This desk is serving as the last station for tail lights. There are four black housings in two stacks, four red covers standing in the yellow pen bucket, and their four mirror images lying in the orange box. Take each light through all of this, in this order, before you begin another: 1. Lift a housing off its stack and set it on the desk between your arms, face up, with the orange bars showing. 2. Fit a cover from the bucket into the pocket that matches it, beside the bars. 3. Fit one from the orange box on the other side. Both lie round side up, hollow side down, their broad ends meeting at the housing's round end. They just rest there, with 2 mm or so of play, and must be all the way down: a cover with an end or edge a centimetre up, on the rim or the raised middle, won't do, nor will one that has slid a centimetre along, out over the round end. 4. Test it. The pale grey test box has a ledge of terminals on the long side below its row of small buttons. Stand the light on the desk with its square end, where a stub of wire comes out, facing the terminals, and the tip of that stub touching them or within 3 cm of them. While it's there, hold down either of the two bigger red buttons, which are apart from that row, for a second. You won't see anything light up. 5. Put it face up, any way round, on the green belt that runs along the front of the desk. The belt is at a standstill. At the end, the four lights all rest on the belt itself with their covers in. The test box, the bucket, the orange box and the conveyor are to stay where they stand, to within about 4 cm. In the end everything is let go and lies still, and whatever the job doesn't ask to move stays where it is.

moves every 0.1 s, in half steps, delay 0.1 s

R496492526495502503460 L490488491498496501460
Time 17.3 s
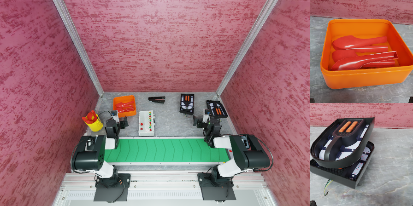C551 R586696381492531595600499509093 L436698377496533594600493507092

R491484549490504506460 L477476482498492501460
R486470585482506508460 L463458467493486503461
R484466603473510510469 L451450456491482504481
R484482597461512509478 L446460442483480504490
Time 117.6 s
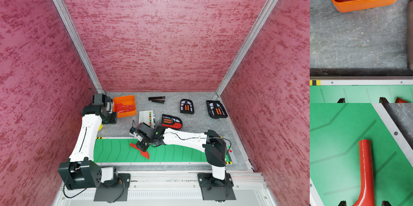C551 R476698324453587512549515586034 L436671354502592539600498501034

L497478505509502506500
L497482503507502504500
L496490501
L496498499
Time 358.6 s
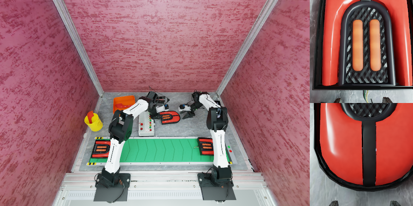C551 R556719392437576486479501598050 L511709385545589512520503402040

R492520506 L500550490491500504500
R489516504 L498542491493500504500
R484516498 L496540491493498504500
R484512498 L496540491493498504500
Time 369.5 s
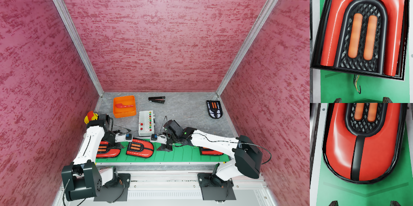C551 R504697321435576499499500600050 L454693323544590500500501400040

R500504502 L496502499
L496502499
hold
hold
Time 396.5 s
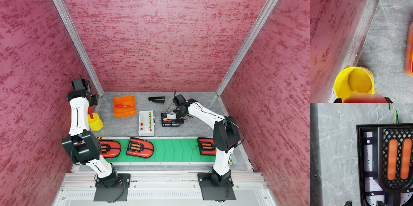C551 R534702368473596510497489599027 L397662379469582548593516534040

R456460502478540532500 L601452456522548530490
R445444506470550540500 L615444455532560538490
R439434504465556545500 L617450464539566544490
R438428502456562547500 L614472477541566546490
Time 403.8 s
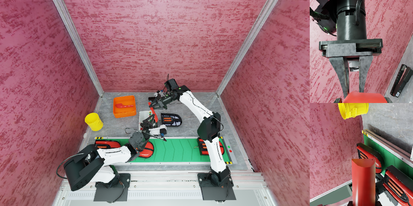C551 R493664373414546480548587492019 L503662354543489590544589490040

L497506503
L497506503
L497504503
L497504503
L498504501
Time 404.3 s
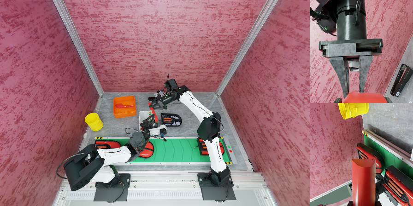C551 R493664373414546479548587492019 L503662354543489590544589490040

L498504501
hold
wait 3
L500502502500498500516
L500502502500498500516
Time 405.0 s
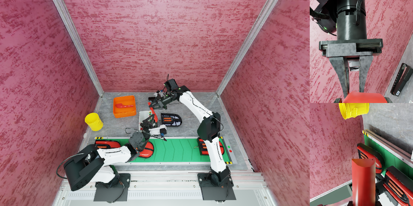C551 R492665373413546479548587493019 L502662354542489590544589490040

L500502502500498500515
L506502499
L509500498
L509500496
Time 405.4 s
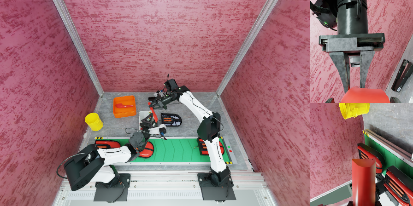C551 R492664373413545479548588492019 L501663355539490591544590491054

L498500475
L488502454
L475504439
L468506435
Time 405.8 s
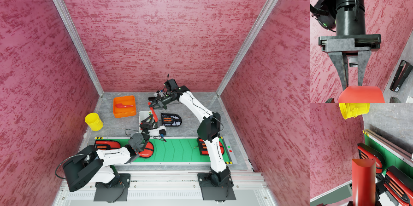C551 R492664373413545479548588492019 L501663350542489590544589490054

R510508500513496497490 L475520449489500493480
R518516502526492494490 L486538462478500487480
R529530501542486489490 L497556470465502475488
R539542501555482486490 L501570469454502467500
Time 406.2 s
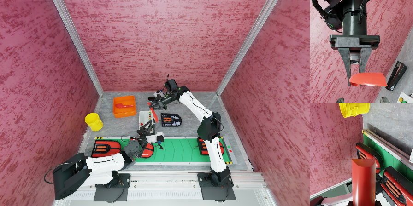C551 R493666373414547479548588501019 L499664342543491590549586485035

R551556504568474481490 L508580467445500456500
R558564505577468477490 L512582468439496447500
R562570508584460474490 L524582475434490441500
R565576505585454471490 L537580484433486437500
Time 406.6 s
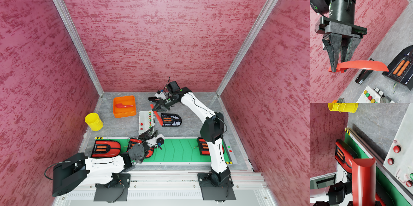C551 R499672372419557484551581531019 L502672337544504590563569465035

R567578505583448468490 L558574497433480433500
R569578504580444467490 L573566505436476430500
R571578504576438464490 L581568513442472433500
R573578505572434463490 L583570515447472436500
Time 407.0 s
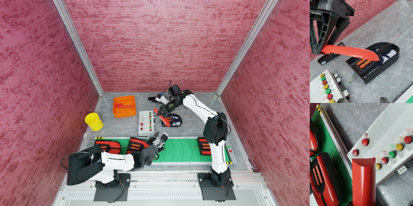C551 R508684370432573489544552574019 L516686337541523588583531453035

R573576503568430463490 L568564516459474447500
R576576501562428461490 L552554514469478458500
R574570501556430464490 L525530508480484471500
R571566502549432464490 L507512504488490483500
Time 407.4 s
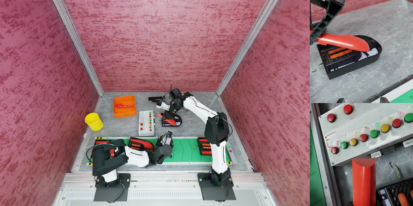C551 R516693370445583492523524594019 L525695340538530587591507458035

R565562503538442468490 L498500500494494490500
R558560505531452474490 L498500500497496495500
R550556507521470480490
R541552508513482487490
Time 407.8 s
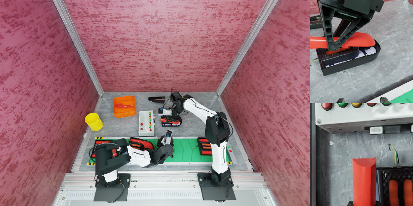C551 R523702369457590494497506600019 L526696340537532587592501461035

R529534507509492490490
R519516508508496494490
R515508508506498493490
R514506503501500494490
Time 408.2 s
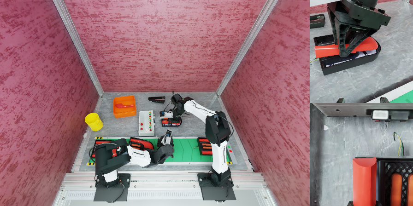C551 R526706369459591495491502600019 L526696340537532588592500461035

R515506499500502492490
R515506499500502492490
R515506499499502494490
R511504498
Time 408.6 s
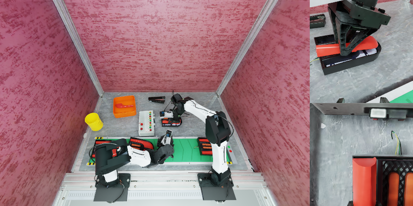C551 R526707370460592496491500600019 L526696340536532588592500462035

R507502497
R503502497
R501500496
R501500496
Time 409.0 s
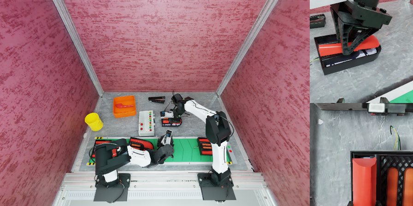C551 R528707370461592497492500600019 L526696340536532588592500462035

R501500496
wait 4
R498504500
R496508501502500500490
R496510501
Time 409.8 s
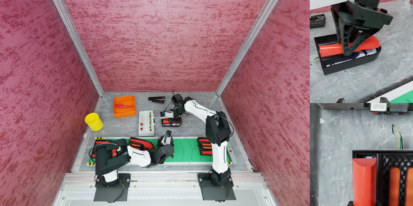C551 R528707370462592496492501600019 L526696340536532588592500462035

R493510504506500501490
R492506508506500501490
R493502511505500503490
R493500513505502503490
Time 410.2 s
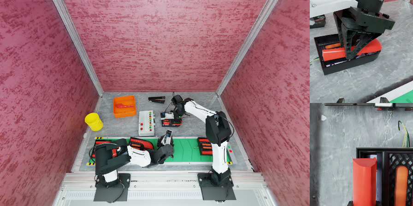C551 R528709369462592495492502600019 L526696340536532588592500462035

R493500511505500503490
R492500506
R492498506
R495498505
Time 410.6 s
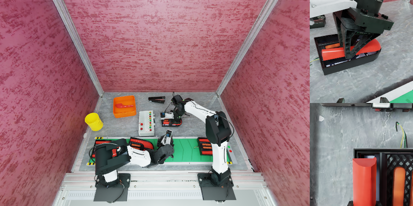C551 R528709370461592496492501600019 L526696340536532588592500462035

R497498505
hold
hold
hold
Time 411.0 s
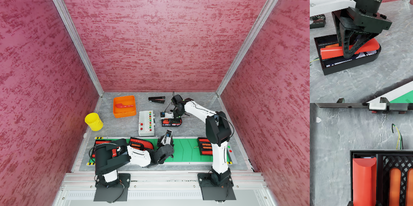C551 R528709370461592498492499600019 L526696340536532588592500462035

hold
R502502500 L477494517497496503500
R504504501 L455490535496492507500
R506506501500502500490 L423488558491488514500
R504508499 L395496572484486523500
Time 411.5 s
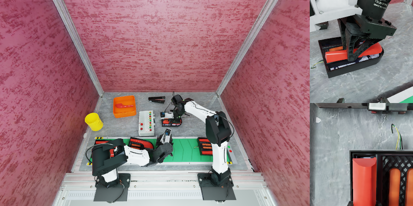C551 R528709370461592498492499600019 L521691344533531589594499465035

R506510499 L378510572477488529500
R507508504 L375522567472490532500
R505504503 L377528562466492533500
R505502503 L382526559462492530500
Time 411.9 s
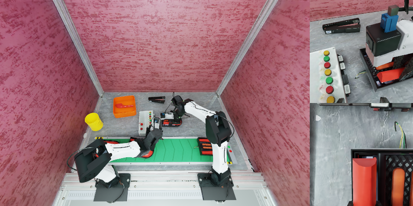C551 R528710370461592498492499600019 L503687357520539590597504477035

R503502503500502500514 L384516557459492525500
R504500501500500500508 L384510555458492521500
R508482502500500500505 L386510556455492516500
R510464502 L387510554454494512500
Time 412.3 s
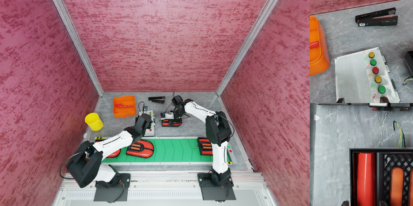C551 R528710370461592498492499600028 L483684371506553584599509487035

R510450502 L391514555455494506500
R508438502 L393524553454494504500
R512442494503508505508 L396532552453496499500
R518450486506518510508 L395530554456496494500
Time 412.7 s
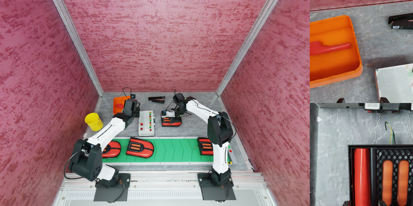C551 R529704371460592500493497600028 L462678384497565576600508497035

R529454474508534518500 L397530552461496491500
R535454473510544527500 L400532549463496489500
R543446475516554539500 L420538537468500488500
R546438478520560548500 L438542527472502487500
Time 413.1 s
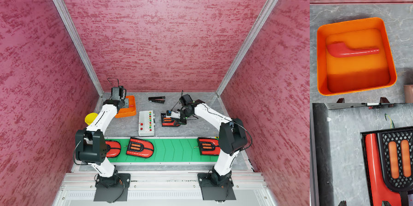C551 R537697364455589510509493599034 L443676396493574567600505505035

R556436472522562556500 L471542508478504491500
R558436472525560561500 L494540499481506494500
R564442472528556566500 L506536493485506494500
R567446468527554568500 L505532495489506495500
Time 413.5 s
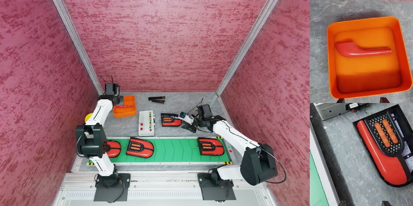C551 R550690355443574536543489589034 L436677398494578562600502507035

R567452466530548566500 L503530497491504496500
R566452464534542564500 L504530499490504498500
R552458471533530553500 L502528499492504498500
R540464477529522542500 L502518499494502499500
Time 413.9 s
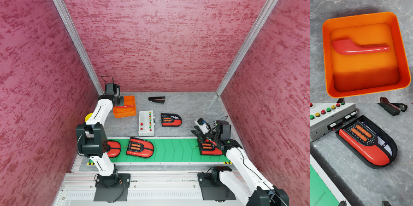C551 R565686346440548564571494570034 L437680398497580560600501505035

R516468491520508527500 L500506500
R502478500510500517500
R494484507504496509500
R494488507503496505500
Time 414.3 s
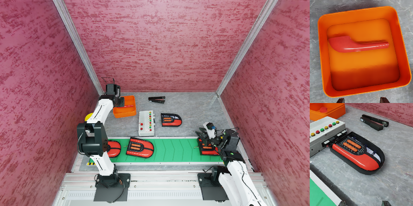C551 R569683344441533573577497564034 L437682398498581558600500503035

R494492507
R496492507
R498494508
R499492506
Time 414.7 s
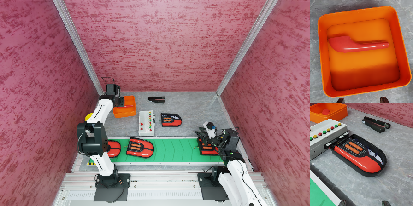C551 R569682344439532573576498565034 L437682398498581558600500503035

R499492504
R500494502
R500494500
R500496500
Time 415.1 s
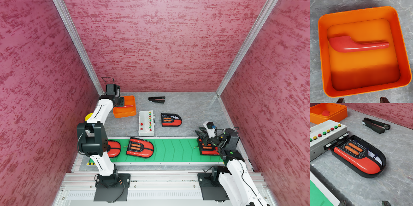C551 R569682344439532573576498565034 L437682398498581558600500504035

R500496500
R500496500
R500496500
hold
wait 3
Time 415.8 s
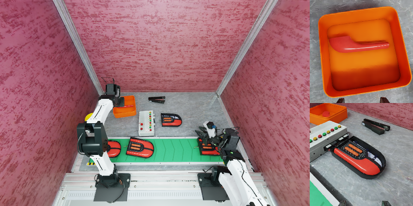C551 R569681344439531573576497565034 L437681398498581558600500504035

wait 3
L504506511500490492466
L510512521500480484465
L515522534501466471486
L517530541500456463500
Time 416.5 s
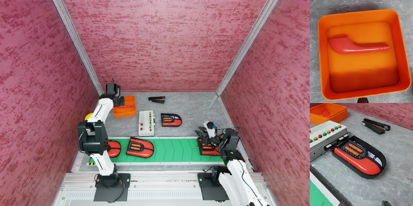C551 R569681344439531573576498565034 L437683401498582558599495511000

L521536550501442453500
L526540557502434447500
L531544561501428443500
L535548560502424439500
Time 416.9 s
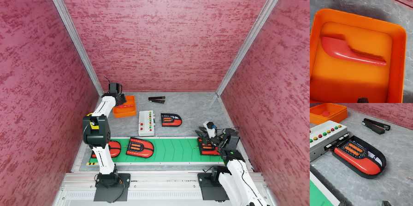C551 R569681344439532573576498565034 L438690409498582557589475539000

L536552558500422438500
L536554556500420436500
L537556554500422438500
L538558550500422438500
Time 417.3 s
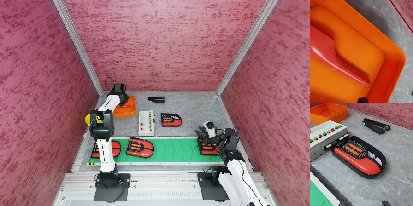C551 R569681344439532573576498565034 L441699418500583556563456564000

L536558541496430446500
L533558536495438452500
L525558526494454464500
L521558515491468475500
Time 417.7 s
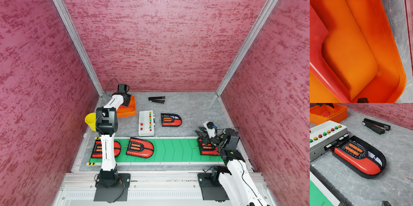C551 R569681344439531573576498565034 L444708425501583556526446580000

L515556508491482486500
L513552505490490491500
L514546501491496494500
L513540499491498496500
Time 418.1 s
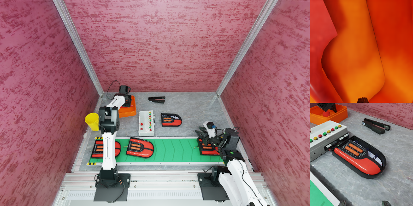C551 R569681344439531573576498565034 L444716428501585553514447584000

L512530493490498498500
L510520492492500498500
L514514475488500499500
L515514460484502498500
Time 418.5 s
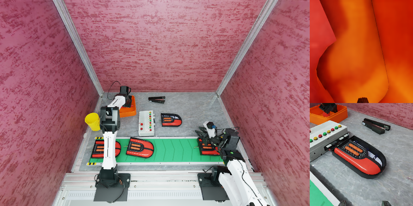C551 R569681344439531573576498565034 L445719429501585553513448584000

L519514447480502499500
L520512439478502499500
L522506433475502500500
L520496431475502500500
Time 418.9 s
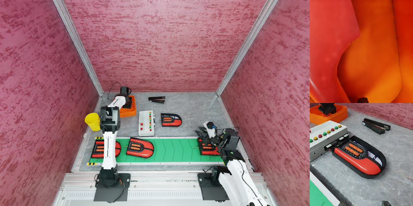C551 R569681344439531573576498565034 L445721425501588548513453587000

L522496425473502500500
L521498419473502500500
L520500416471502499500
L518500416471504501500
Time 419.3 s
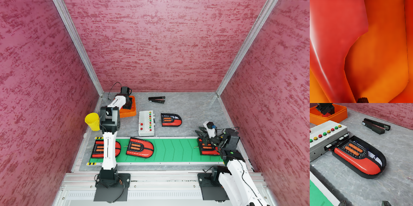C551 R569681344439531573576498565034 L446720421502590543514457589000

L517502428475502500500
L514504440479502501500
L511482451482502500500
L510458459484502500500
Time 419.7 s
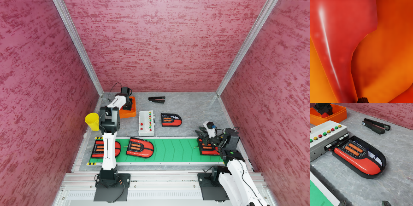C551 R569681344439531573576498565034 L447719417502592539515461591000

L508436465484502500500
L508422475488500499500
L507438479492500500500
L507468471490502500500
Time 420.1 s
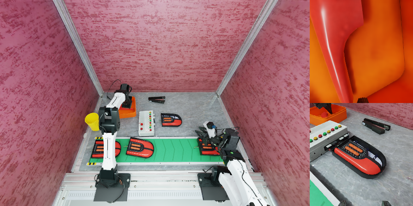C551 R569681344439531573576498565034 L447711417502593536515464592000

L506492464485502501500
L507494469490500500500
L508490475492502500500
L509490479494502499500
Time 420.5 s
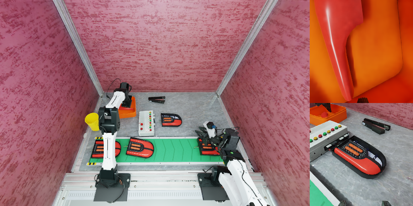C551 R569681344439531573576498565034 L447710416502594534515466593000

L508490481
L507488487
L506488491
L503490495
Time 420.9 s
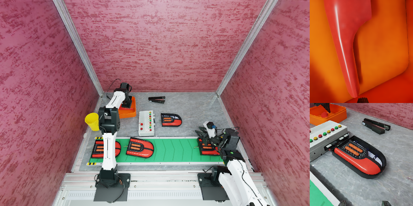C551 R569681344439531573576498565034 L447710414502595531515469594000

L501498496
L500506498
L500508498
L500506500
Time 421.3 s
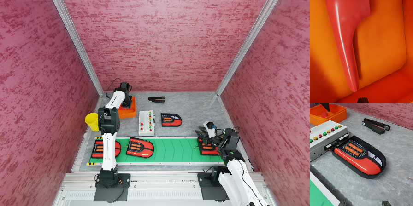C551 R569681344439532573576498565034 L448708413502595532515468594000

L500504502
L500504502
L500504502
L500504502
L500504502
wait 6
L496494499503510505534
L493482496506522510534
L486468491510538517522
L480448487513548522500
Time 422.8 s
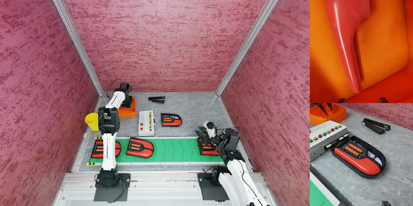C551 R569681344439532573576498565034 L448710412502595531523470592033

L476422488522562528500
L473410492528570531500
L466410486528576537500
L460416485527578541500
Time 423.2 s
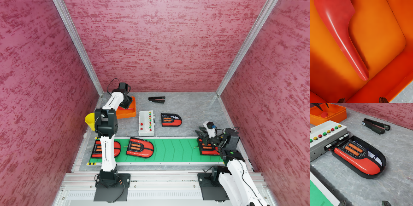C551 R569681344439532573576498565034 L447702409503593536550467580033

L461424481526580545500
L464428479527582550500
L466430478527580551500
L468430480527576551500
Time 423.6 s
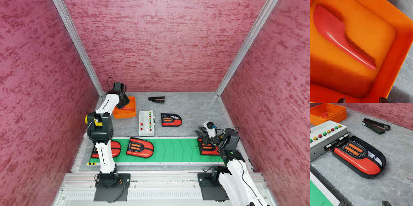C551 R569681344439532573576498565034 L443693403502590545581473552033

L469436484526568549500
L470442487524562547500
L472452489521552542500
L476458490518544537500
